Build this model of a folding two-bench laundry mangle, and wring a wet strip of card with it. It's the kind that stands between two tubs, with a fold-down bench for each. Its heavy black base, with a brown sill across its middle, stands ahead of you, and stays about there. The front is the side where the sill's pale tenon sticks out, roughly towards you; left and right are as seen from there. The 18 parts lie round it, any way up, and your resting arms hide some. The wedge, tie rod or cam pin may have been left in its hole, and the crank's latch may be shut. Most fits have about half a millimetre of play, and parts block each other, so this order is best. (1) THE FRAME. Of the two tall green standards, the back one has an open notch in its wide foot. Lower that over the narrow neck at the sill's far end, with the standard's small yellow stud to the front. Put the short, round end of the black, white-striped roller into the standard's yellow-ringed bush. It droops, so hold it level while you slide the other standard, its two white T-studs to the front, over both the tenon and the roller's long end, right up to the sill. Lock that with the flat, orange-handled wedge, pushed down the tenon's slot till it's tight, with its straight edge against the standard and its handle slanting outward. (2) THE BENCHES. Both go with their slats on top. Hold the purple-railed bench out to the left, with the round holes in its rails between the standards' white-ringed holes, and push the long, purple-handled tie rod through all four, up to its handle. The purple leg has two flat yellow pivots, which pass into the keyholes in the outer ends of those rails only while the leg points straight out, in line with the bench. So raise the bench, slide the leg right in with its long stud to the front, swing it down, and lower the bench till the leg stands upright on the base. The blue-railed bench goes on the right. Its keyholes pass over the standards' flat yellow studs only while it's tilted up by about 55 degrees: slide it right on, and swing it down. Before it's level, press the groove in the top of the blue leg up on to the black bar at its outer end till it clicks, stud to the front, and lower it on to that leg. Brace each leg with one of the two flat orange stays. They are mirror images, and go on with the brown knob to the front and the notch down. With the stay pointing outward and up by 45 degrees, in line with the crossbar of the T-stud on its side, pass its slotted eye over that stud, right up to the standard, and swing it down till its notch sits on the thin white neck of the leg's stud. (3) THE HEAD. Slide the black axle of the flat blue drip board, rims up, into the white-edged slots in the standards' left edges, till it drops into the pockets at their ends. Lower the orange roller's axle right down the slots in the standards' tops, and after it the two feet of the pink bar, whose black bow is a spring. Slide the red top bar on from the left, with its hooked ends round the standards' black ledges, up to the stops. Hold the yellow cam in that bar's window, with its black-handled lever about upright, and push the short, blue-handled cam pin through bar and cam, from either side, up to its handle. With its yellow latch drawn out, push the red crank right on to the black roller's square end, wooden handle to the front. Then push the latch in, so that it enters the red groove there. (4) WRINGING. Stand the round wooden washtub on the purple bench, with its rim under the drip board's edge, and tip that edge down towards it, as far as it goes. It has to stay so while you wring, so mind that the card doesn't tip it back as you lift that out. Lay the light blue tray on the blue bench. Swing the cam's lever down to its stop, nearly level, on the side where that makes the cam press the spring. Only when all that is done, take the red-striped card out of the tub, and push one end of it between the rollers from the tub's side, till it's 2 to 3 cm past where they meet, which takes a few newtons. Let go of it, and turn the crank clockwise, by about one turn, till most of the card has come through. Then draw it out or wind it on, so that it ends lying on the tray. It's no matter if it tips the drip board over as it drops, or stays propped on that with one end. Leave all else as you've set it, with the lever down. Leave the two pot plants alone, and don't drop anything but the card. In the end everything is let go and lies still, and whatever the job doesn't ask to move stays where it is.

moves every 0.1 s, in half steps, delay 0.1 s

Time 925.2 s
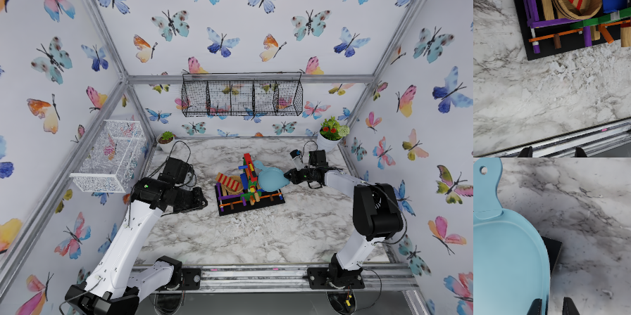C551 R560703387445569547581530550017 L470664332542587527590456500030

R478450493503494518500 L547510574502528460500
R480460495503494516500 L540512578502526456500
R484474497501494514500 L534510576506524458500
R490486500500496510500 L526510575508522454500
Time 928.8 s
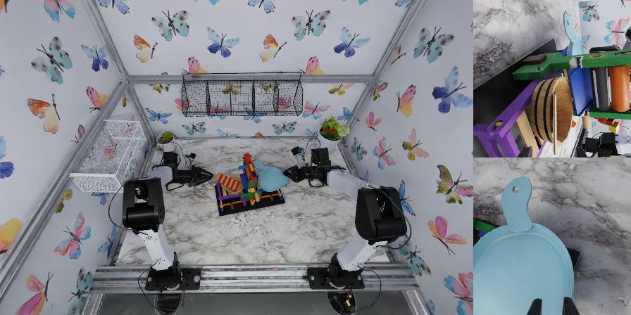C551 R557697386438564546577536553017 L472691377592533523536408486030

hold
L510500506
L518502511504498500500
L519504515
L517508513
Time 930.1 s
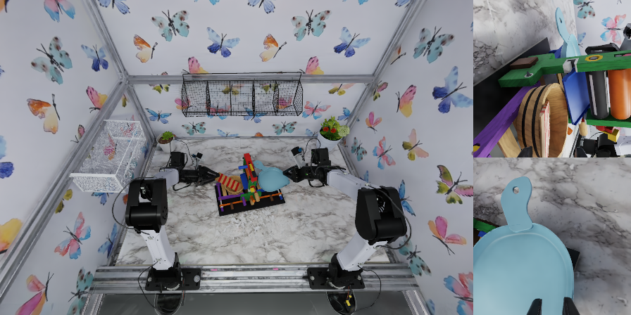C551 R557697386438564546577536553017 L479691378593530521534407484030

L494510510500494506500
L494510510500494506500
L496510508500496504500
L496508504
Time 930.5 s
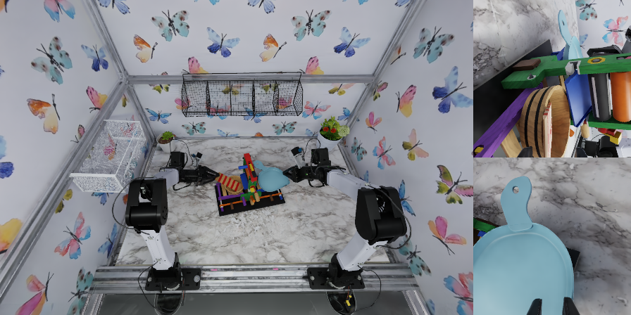C551 R557697386438564546577536553017 L478692379592532522535408484030

L496506502
L498506500
L500504498
L500504498
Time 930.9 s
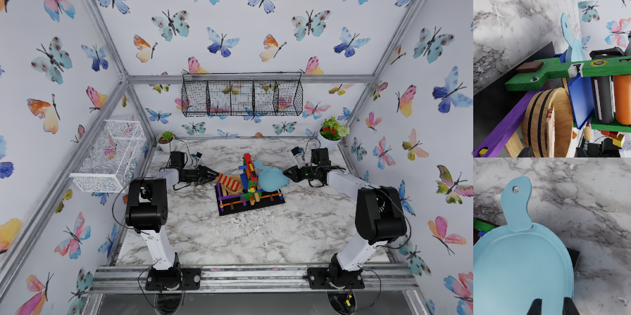C551 R557697386438564546577536553017 L478692379592532523536408484030

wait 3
L516510503
L532516508500498500500
L542520510
L545520514
L533514522
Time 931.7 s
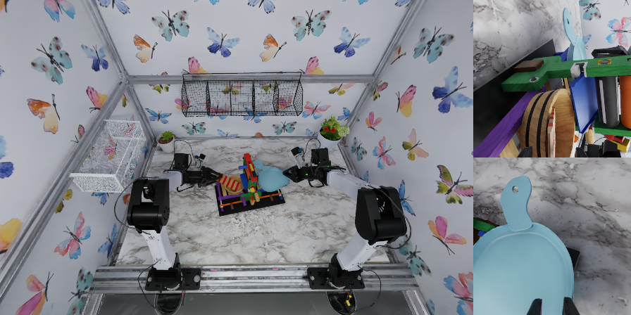C551 R557697386438564546577536553017 L483694378592533522536408485030

L521512521
L511508517
L506506510
L502506508500498502495
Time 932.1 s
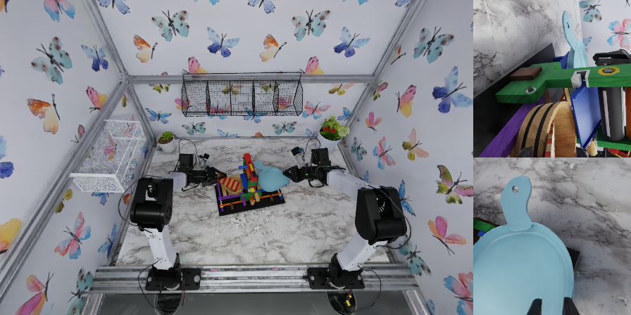C551 R557697386438564546577536553017 L486695380592532523536408485030

L502508506500500502495
L502508504500500500495
L502506504500500500495
L502504504500500500495
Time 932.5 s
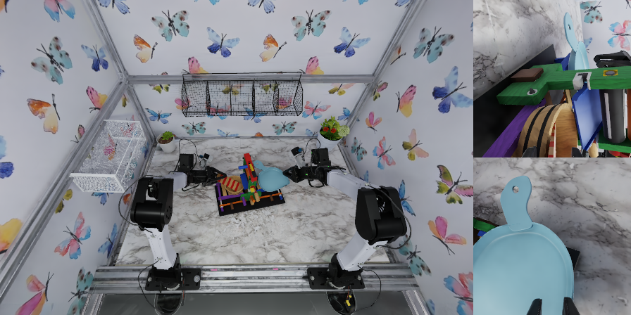C551 R557697386438564546577536553017 L486696381592533523536408485024

L502500504500500500495
L500498504500500500495
L500496504502500500495
L500496504
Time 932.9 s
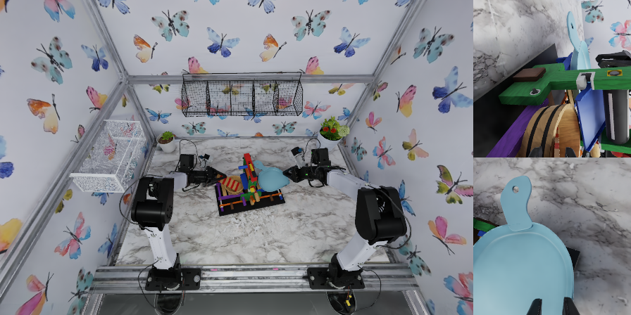C551 R557697386438564546577536553017 L487697381592533523537408486016

L500496504
L500496504
L500496504
L500496502
L500498502500500500495
L500498502500500500495
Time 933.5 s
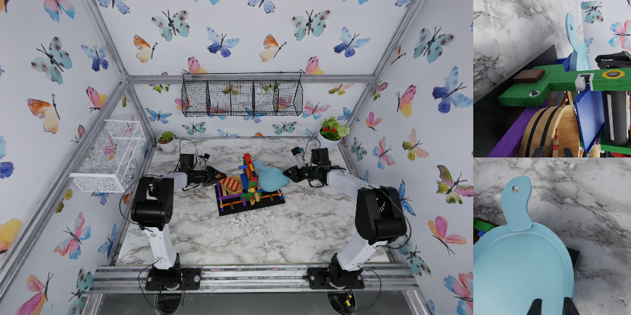C551 R557697386438564546577536553017 L487696381592533523537408485014

L500498500500500500495
L500500498500500500495
L500502498498500500495
hold
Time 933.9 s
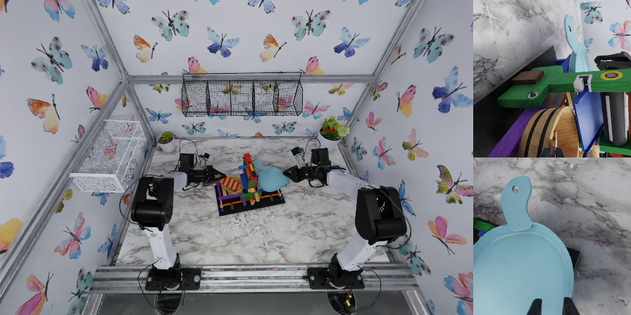C551 R557697386438564546577536553017 L487696381592533524537408485003

hold
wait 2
L488494501
L478486505
L470476507
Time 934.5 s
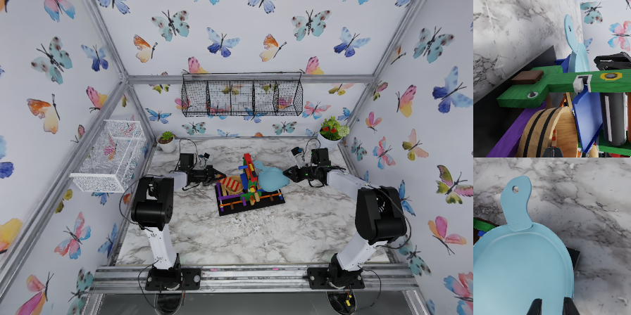C551 R557697386438564546577536553017 L487695381592533523537408485002

L462466508
L458454508
L456442504
L470454497498504496500
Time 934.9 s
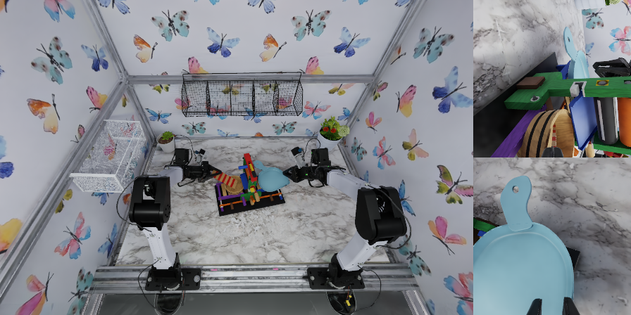C551 R557697386438564546577536553017 L481691385590535525539409485002

L485472487498504494500
L499488480496504494500
L501488482496504494500
L501488484498504494500
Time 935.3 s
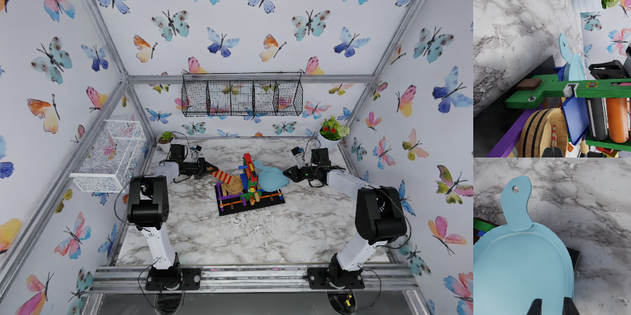C551 R557697386438564546577536553017 L478688386590535525539409485002

L501488486498504494500
L501486488500504494500
L500488492
L498490496
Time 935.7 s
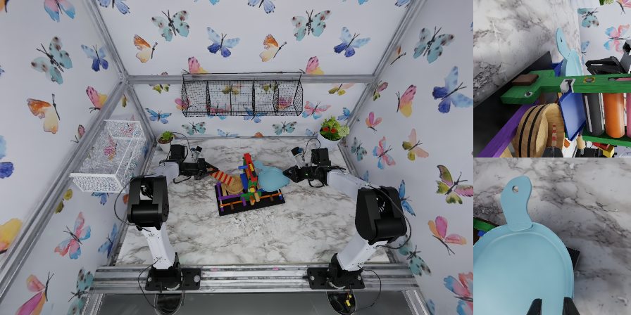C551 R557697386438564546577536553017 L478688384591534523537408486002

L498492498
L498494498
L500494500
hold
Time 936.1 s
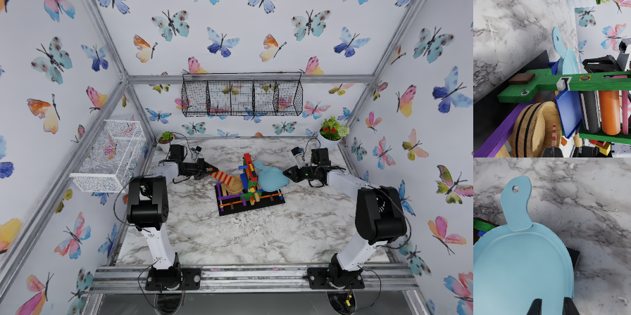C551 R557697386438564546577536553017 L478687384592532523536408485002

hold
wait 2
R492500502503510488500 L501486514498486502500
R486502501507520476500 L503470528494472504500
R466488490513524469500 L506444532498462500500
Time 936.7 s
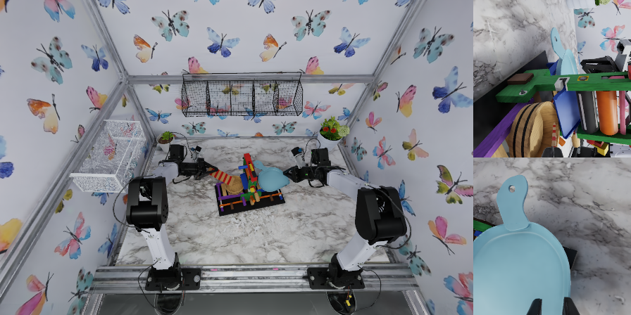C551 R558698386441565547579534551017 L478686384591532524536408487002

R447464477522524465500 L508424536504456498500
R465448488523522475500 L510438533506464496500
R473438489529526479522 L508450534508464490500
R477440485531530481522 L504462534509462486500
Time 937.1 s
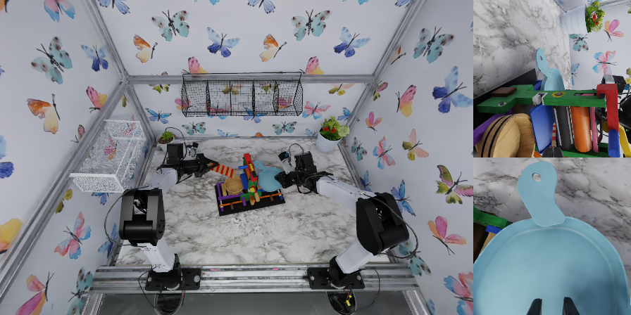C551 R547697380453571553585519550022 L479675385587531539536407492002

R479450481527528483511 L503474530509466486500
R469436473531524489500 L505474528513468483500
R477428473534528492500 L503474526519468477500
R485432473534528494500 L501482520517470477500
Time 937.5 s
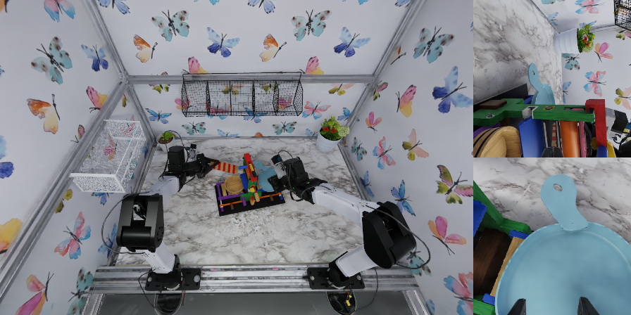C551 R541693374464568564589505545038 L480675386583525550531405496002

R486424467536528500500 L502486510517472473500
R490418465538530504500 L500484504519472471500
R496424466536530506500 L498486500519474473500
R496416462538530510500 L497496486513476471500
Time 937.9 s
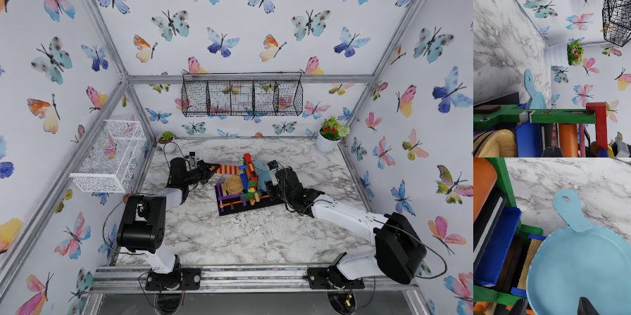C551 R536686367471559575592496539038 L481678383579515559520402498002

R502416458537532512500 L495504478511478471500
R508422460533528514500 L495512476505482472500
R512416457535530520500 L497512476503482476500
R516414455537532526500 L499506478503482478500
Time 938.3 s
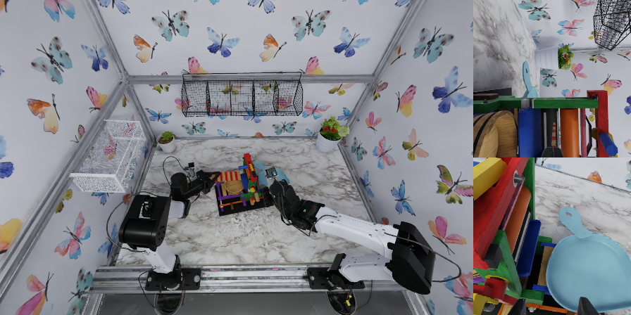C551 R532677358475547585595493532038 L481683376577506564509400499002

R514422457535528526500 L499504482503484482500
R504452454531522529500 L516498499503488486500
R498484452528516533500 L531490515506490490500
R498494462523512529500 L529488519506492492500
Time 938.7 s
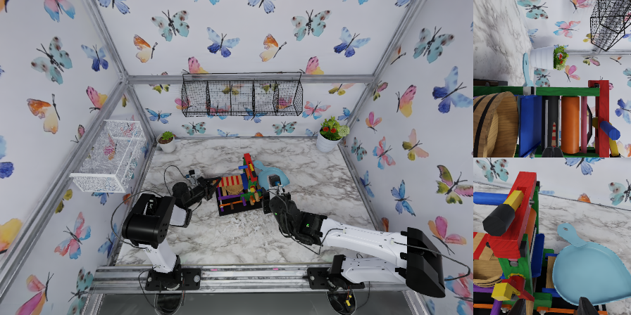C551 R531672350477533592597497525038 L483685371575502566502400501002

R505510480517512523500 L513492523506490494500
R508512498511512519500 L499488526506488496500
R510530500507510512500 L495488524506488496500
R508534498506508508500 L495490522506490496500
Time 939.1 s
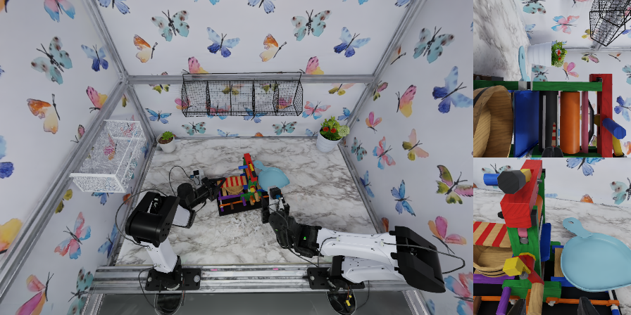C551 R530679345477527593597500524038 L487685371576501565501400501002

R506514500506508510500 L495490522506490496500
R506504500506508510500 L495490522506490496500
R506500500506506510500 L497492518504492496500
R508506498506506508500 L498494510
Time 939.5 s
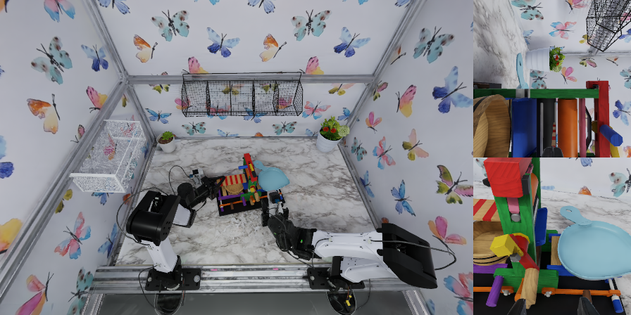C551 R531685345478527594597500523038 L486684373574500568501400499002

R508508498504506506500 L500496504
R506502498504506506500
R506500498504506506500
R506502498504506506500
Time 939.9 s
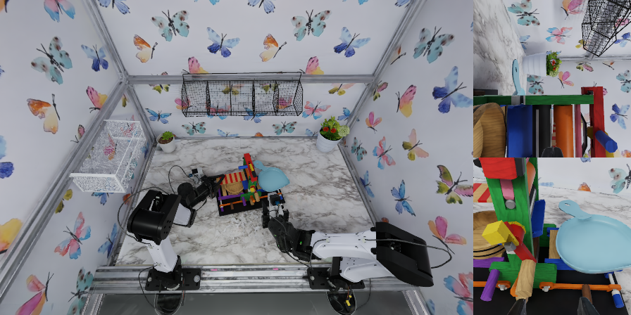C551 R532688345478527594597499523038 L486683374572498569499400498002

R508504498504504506500
R506498498504504506500
R504492498504504506500
R500486500504504506500
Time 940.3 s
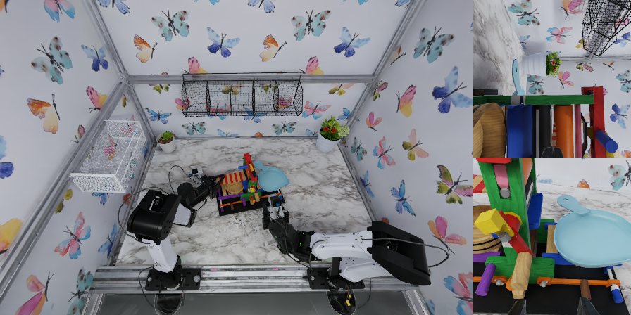C551 R533690345478527594597499523038 L486683374572498569499400498002

R502488500504504506500
R502488500504504506500
R502488500504504506500
R502490500504504504500
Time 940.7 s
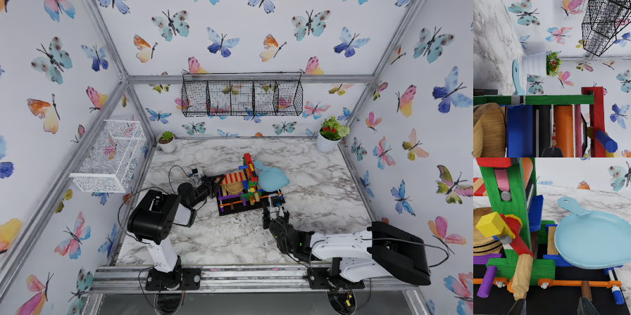C551 R533690345478527594597500523038 L486683374572498569499400498002

R502492500
R502496500
hold
hold
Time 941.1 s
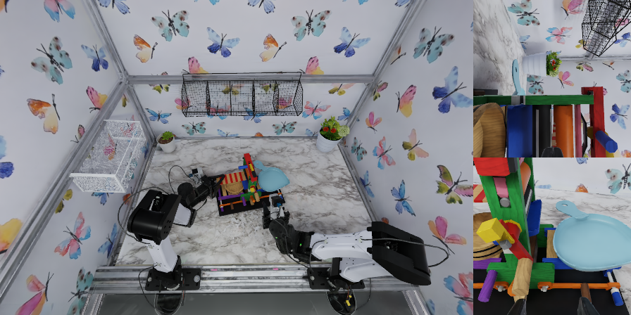C551 R533689345479525595598502521038 L486683374572498569499400498002

hold
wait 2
L510502504498498502500
L522502509
L529502511
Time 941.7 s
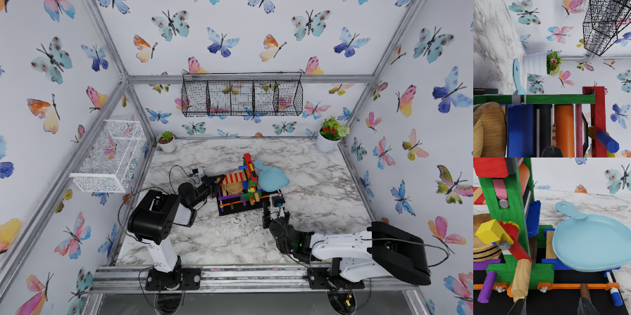C551 R533689345480525595598502521038 L487683374573499569499400499002

L529502513
L516504511500494502500
L514500511500494502500
L510500510500494502500
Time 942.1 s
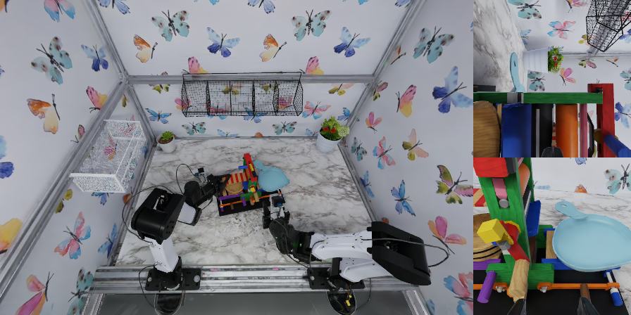C551 R533689345480525595598502521038 L492684374574499568500400499002

L514500511500494500500
L510500510500494500500
L510502510500494500500
L508502510
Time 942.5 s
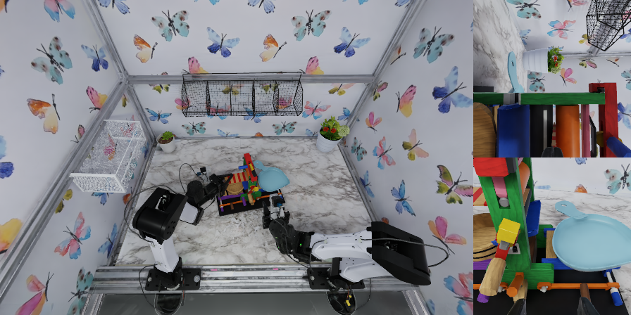C551 R533689345480525595598502521038 L495683375573499568500400499002

L512500511
L512500511
L506500510
L500502508
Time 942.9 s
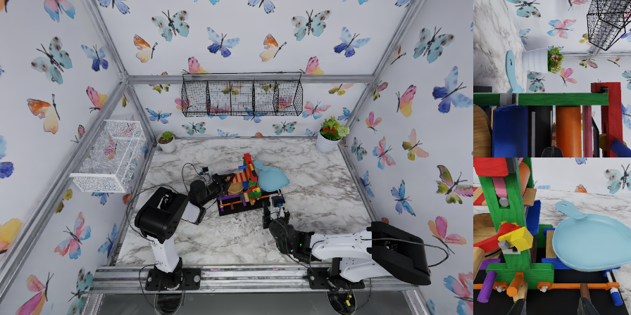C551 R533689345480525595598502521038 L497683375573499568500400499002

L496502508
L494500508
L494500508
L494502508
L496500508
L496502508
L494502508
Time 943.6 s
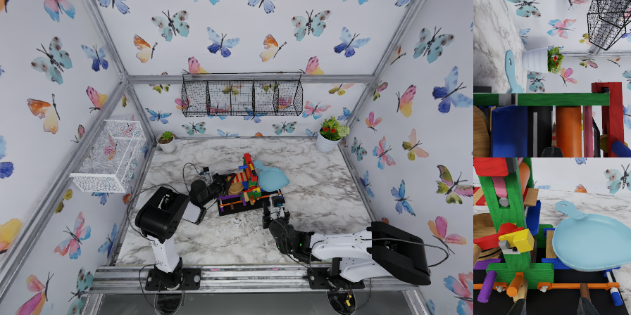C551 R533689345480525595598502521038 L498683375573499568500400499002

L494500506
L494500506
L496500504
L496502504
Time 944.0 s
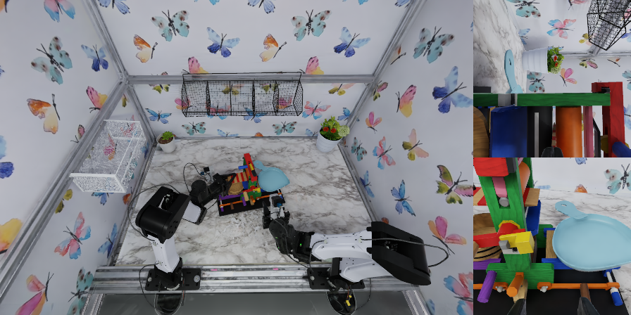C551 R533689345480525595598502521038 L498683376573499568500400499002

L496500504
L498502500500500500513
L502502498500502500513
L504502494500504500509
L509498488500510500500
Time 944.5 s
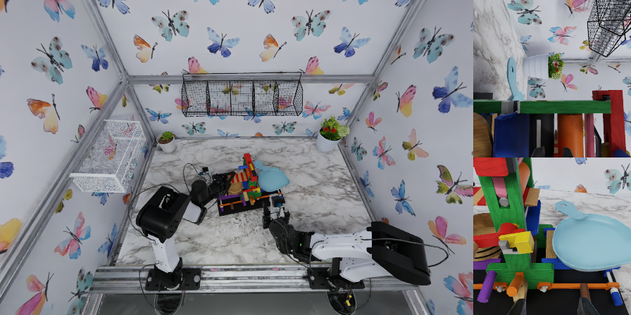C551 R533689345480525595598502521038 L497684377570500571501400499014

R490502496498504498500 L501494474502514500500
R480506489496508498500 L492494462504516500500
R455500482498508498500 L478494447502516500500
R437486481500508502500 L471490433504518500500
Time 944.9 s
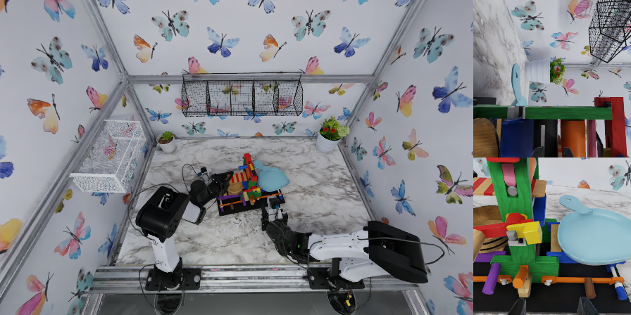C551 R530691343479527594598500522038 L494686377568501573501400501014

R445480485502508502500 L479478435508520498500
R453478488504508504500 L485474439510520498500
R462482492504508502500 L493480442508520498500
R462484494504506502500 L495482442508520498500
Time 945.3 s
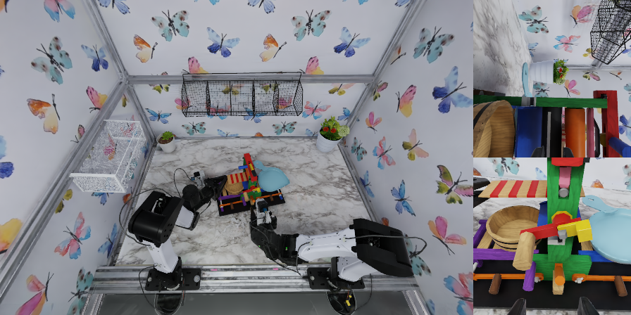C551 R519690339478527594597501523038 L487686372567503574501400502014

R466482496504506502500 L498480448508520498500
R478482499504506502500 L502480454508520498500
R490488510504506502500 L510480458508520498500
R497492518502508502500 L514482463508518498500
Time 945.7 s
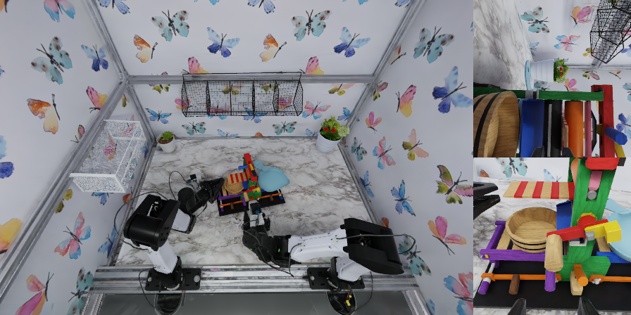C551 R513689338477527594597502524038 L484686370567503574501400502014

R501494524502508502500 L518482465508518498500
R497490526504506502500 L518482465508518498500
R497488528504506504500 L518482467508518498500
R493488528502504504500 L518482467508518498500
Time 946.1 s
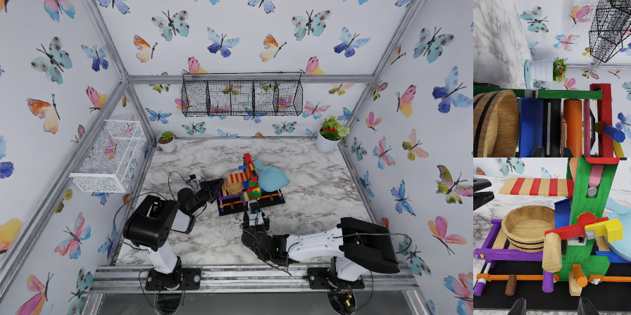C551 R514691339479527594598500522038 L484686369568502574501400502014

R491488524 L515484471506518498500
R491486518 L513488479504514500500
R491486512 L511496484502510500500
R492486510 L504502492
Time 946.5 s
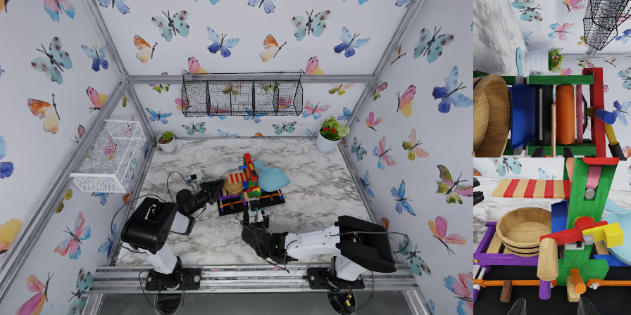C551 R514691341479527594598500521038 L486683366572499569500400498014

R492486510 L502506496
R494486510 L500506500
R494488508 L498506502
R496492506 L498506502
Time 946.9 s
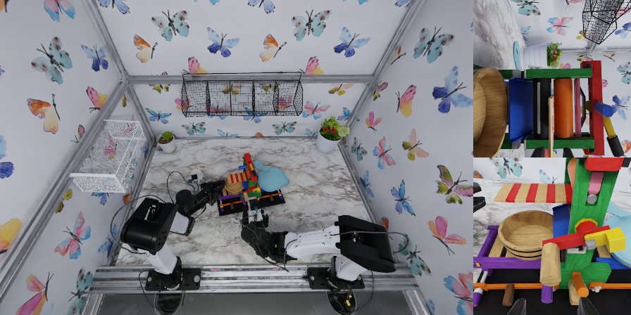C551 R513690342479526594598501521038 L486683365574499568500400498014

R498496502 L498506502
L498504504
L498504504
L498504504
L498504504
L498504504
L500504502
hold
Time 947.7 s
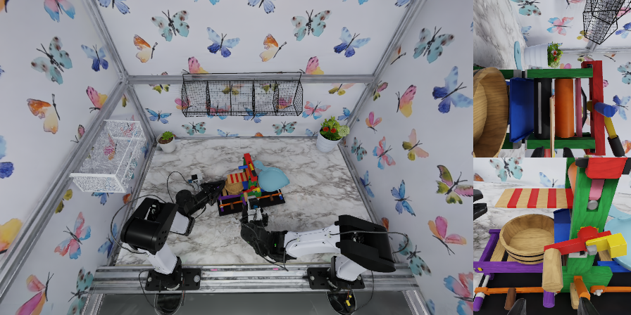C551 R513689342479526594598502521038 L486683365574499568500400498014

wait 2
R499506516
R497508528502502498500
R497508530
R491506526
